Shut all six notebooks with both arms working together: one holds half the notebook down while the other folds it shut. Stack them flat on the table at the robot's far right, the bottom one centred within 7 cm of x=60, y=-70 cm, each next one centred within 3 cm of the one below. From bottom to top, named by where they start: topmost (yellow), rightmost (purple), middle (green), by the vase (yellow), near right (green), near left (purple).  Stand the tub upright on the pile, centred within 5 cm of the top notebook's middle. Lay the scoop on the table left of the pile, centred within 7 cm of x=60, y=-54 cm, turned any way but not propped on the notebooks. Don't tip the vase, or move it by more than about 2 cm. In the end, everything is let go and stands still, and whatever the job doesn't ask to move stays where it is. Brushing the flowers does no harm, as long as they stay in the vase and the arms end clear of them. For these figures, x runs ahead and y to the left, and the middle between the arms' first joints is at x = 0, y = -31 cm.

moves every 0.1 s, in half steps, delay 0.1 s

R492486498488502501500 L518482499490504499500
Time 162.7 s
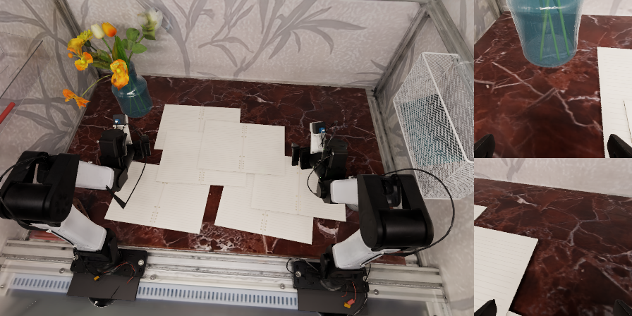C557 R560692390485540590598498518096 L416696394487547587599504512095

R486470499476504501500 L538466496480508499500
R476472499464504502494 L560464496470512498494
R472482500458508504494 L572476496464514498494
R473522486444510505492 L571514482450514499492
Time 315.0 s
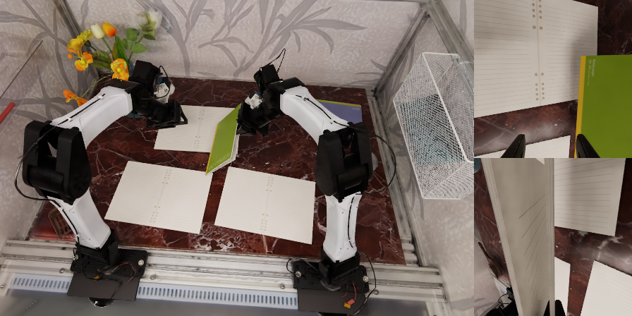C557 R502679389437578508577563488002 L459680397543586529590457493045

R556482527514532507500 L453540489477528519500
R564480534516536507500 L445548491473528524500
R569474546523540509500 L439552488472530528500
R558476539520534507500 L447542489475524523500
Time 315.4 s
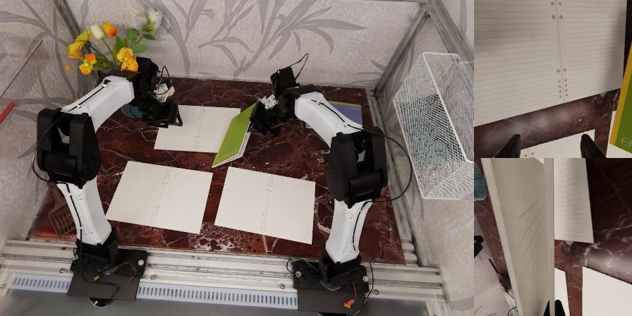C557 R511680392437575518572566477002 L453686401536592517593466485051

R569474544522538507500 L439548486471526526508
R571474548524540507500 L433550484470528528508
R560476537522534505500 L443540487473524524500
R567474542522538505500 L441554481471522524500
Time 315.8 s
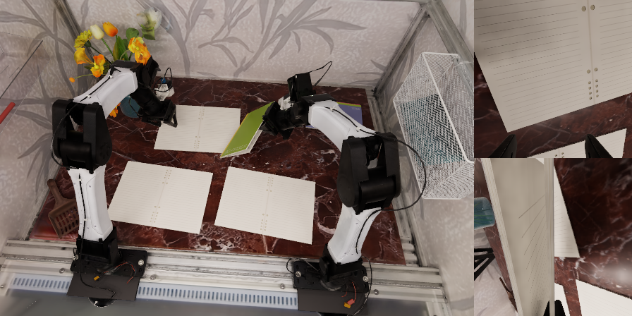C557 R521681396439572532564569467002 L446693405526596507594476477058

R571472546524540505500 L443564477471522524500
R564472540522536505500 L451558481473520520500
R575472544522540505500 L463542476479514513500
R581470547524544505500 L474518469482508507500
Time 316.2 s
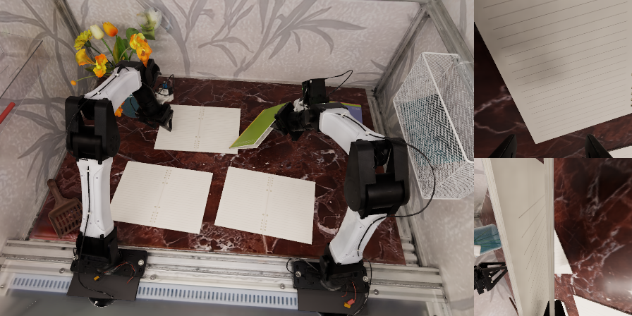C557 R531682400443569544556572459002 L439702408515599497594485470058

R566470540524538503500 L484500469488506503500
R575470544524540503500 L486498473488504501500
R579468547526542504500 L488498473488502501500
R568466540524536503500 L488498473488502501500
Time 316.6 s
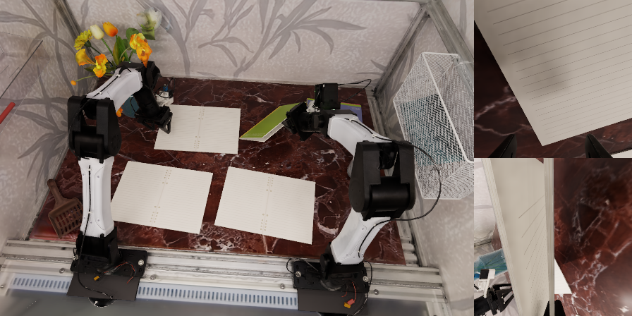C557 R541684405450566556547575453002 L438704407513599495594486468058

R579466541524540503500 L491498477490500501500
R583464545526544502500 L495498484494500500500
R568464538524538503500 L497498490
R578466539524542503500 L500498494
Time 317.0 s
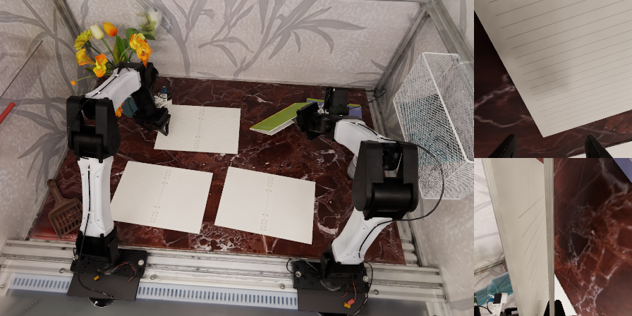C557 R551685409459563566536578449002 L437703404513599491594485468058

R585466543526546502500 L500498496
R574468538524540503500
R582472539524542503500
R589476543524546503500
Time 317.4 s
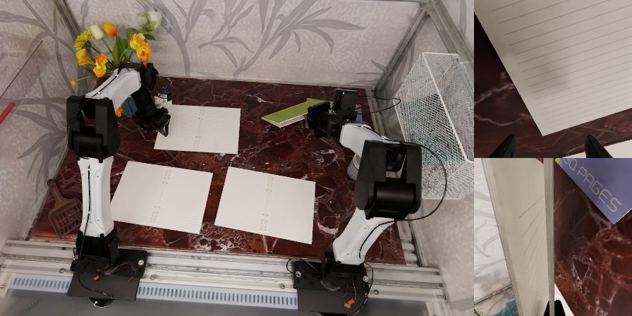C557 R561684413469558575525581447002 L437704404512599490594485468058

R576482538520540501500
R584492537518542501500 L500496502
R590494537516546503500 L500496502
R582492533516540503500 L500494504
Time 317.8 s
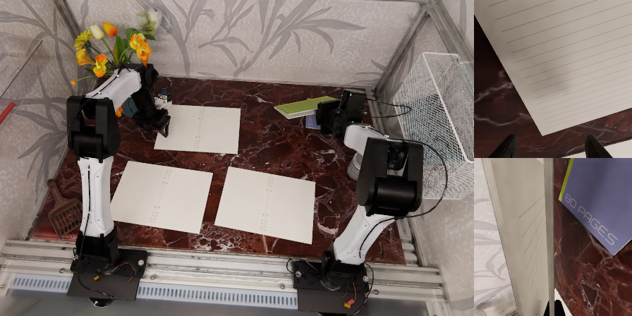C557 R571683418480554582514584448002 L437704403512599489594485468058

R590492535514542501500 L500494506
R590486537514540499500 L500494506
R593482541514540499500 L500494506
R578472537514532497500 L502496504
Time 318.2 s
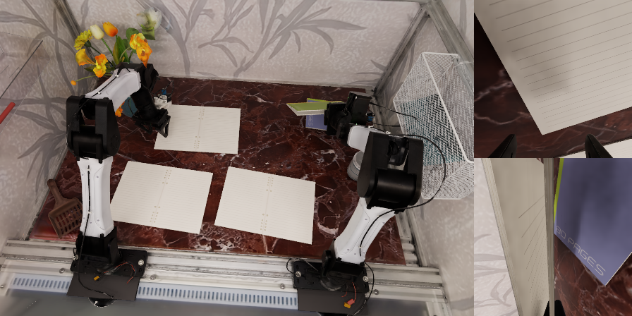C557 R582688421492555583503584445002 L437704403512599490594485468058

R568474532510524495500
R558478527506518496500
R553486521500514494500
R549496513496514494500
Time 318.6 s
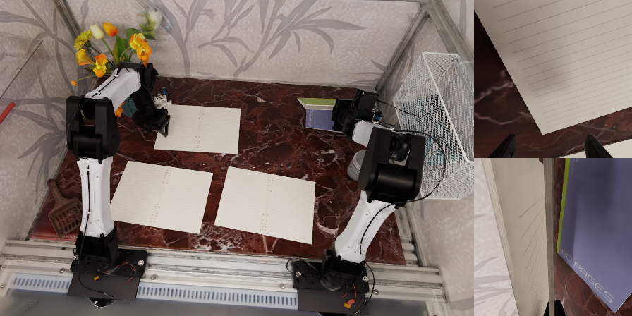C557 R590687425498554584498584446002 L437703404513599490594485468058

R541498510496512494500
R537500508496510494500
R535498508498508494500
R537496508498508492500
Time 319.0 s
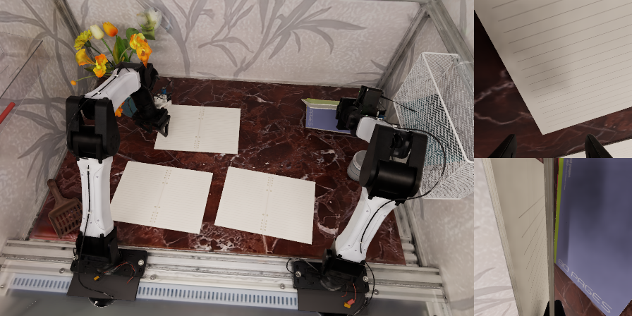C557 R594689426500558581495581442002 L437703404513599490594485468058

R537494508500508492500
R531490508502506492500
R525488509504506492500
R521486509504506492500
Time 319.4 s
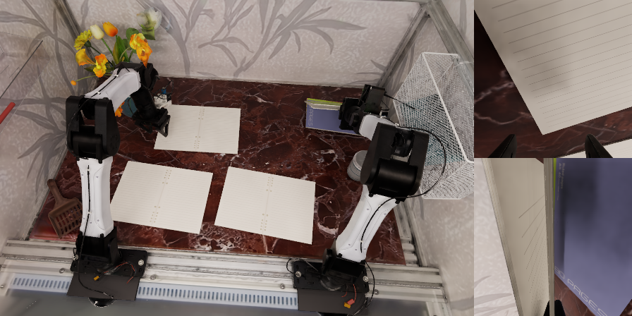C557 R597691426501561579494579439002 L437703404513599490594485468058

R517484509506504492500
R517484509505504490500
R517484509507504490500
R517484509508504492500
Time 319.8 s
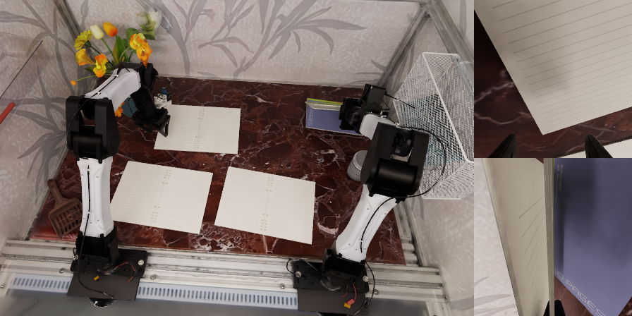C557 R597691426501562578495578438002 L437703404513599490594485468058

R515484509508504494500
R510486507506504496500
R508488506504504496500
R504492504
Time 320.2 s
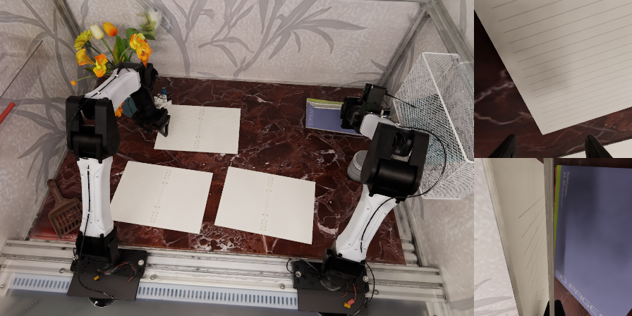C557 R598690427503560580496580440002 L437703404513599490594485468058

R502494502
hold
hold
hold
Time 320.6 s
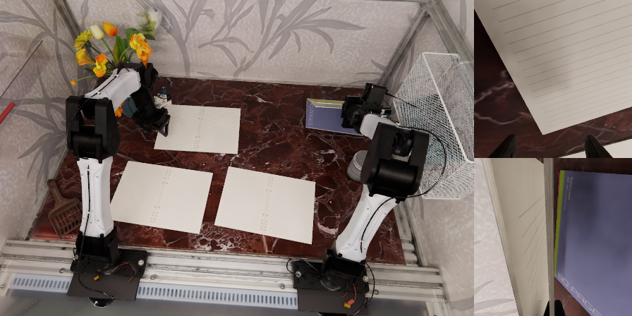C557 R599689427505560580496580440002 L437703404513599491594485468058

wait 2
R498508500
R498516500
R498522500
R500530498
R499540488
R497548480
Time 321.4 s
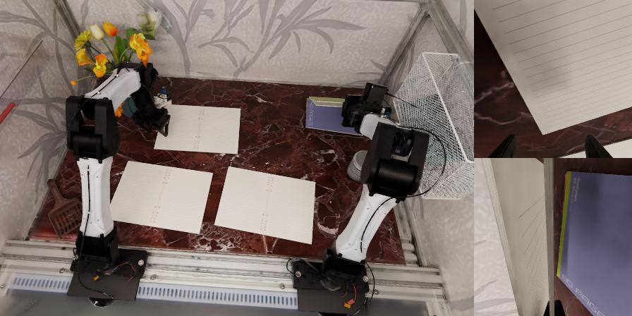C557 R599688428505558582497582442002 L437703404513599491594485468058

R494562468494498502500
R494572462494498502500
R496578462
R496578466
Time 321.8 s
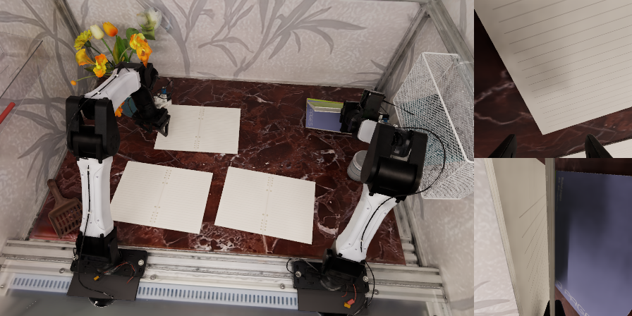C557 R599693426505557582497582443002 L437703404513599491594485468058

R494586464492500502500
R494594462486500503500
R494596462482500505500
R494596462478500505500
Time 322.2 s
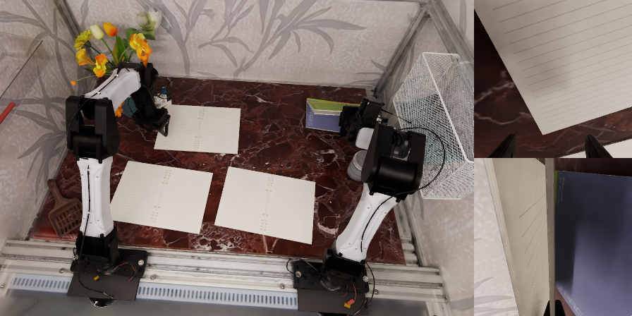C557 R599695425505551586498586449002 L437703404513599491594485468058

R493588456474500506525
R491580450470500506525
R491570442466500506515
R492554438466502504500
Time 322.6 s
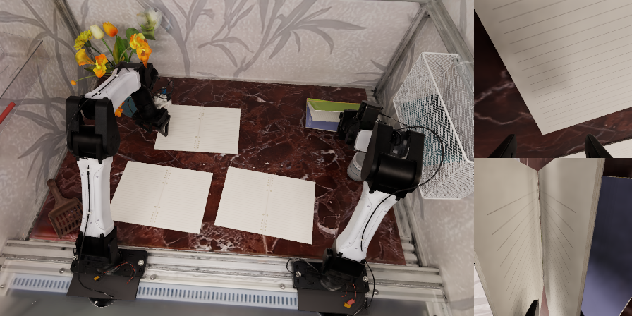C557 R599699424505554584498584446026 L437703404513599491594485468058

R492536438460502504500
R492514440458502504500
R495488452462500504500
R496472466470500502500
